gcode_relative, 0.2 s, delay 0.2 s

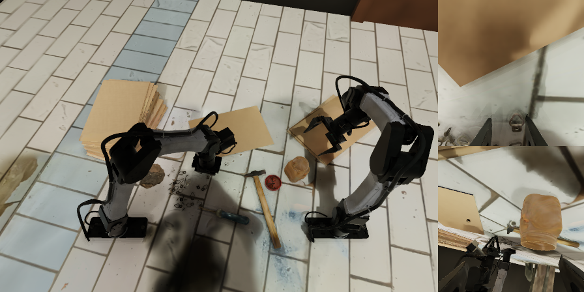R 276 -314 141, -13 58 -80, -87 -45 -19, 91. L 213 78 16, -2 4 -100, -21 -98 -4, 33. Camera -199 27 932, 50 0 -86, 0 -100 0

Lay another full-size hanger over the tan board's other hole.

T1 G91 G1 X0.0 Y0.0 Z0.0 A0.0 B0.0 C0.0 S91.6
T2 G91 G1 X0.0 Y0.0 Z0.0 A0.2 B0.0 C-0.1 S34.0
